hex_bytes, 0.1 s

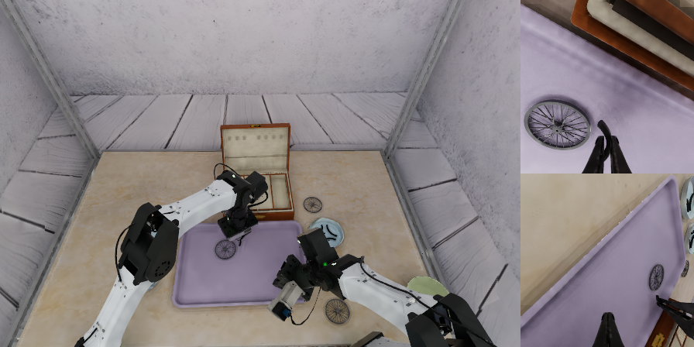R 52 805 321, -62 77 15, -65 -62 44, 0. L -57 833 473, -1 100 0, 86 0 52, 7. Camera 869, 1 75 66, 100 -1 0

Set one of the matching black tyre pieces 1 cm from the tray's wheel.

800800800800800800FFF8097F48397ED7F4749F5C
